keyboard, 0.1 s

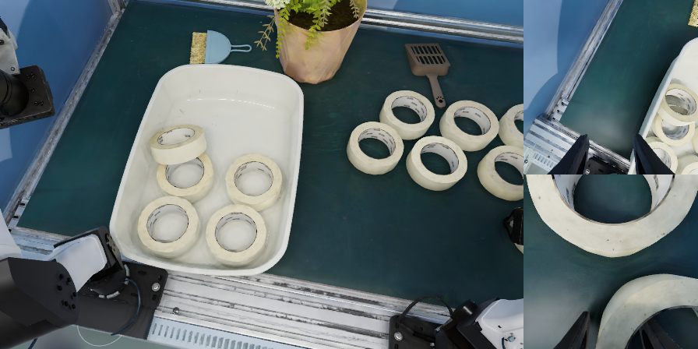R 515 730 281, 5 88 47, 99 1 -12, 43. L -356 484 380, -14 87 47, 95 -1 31, 42. Camera 746, 0 88 47, 100 0 0

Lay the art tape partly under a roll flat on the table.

R> d1 r5 z2 L> x1
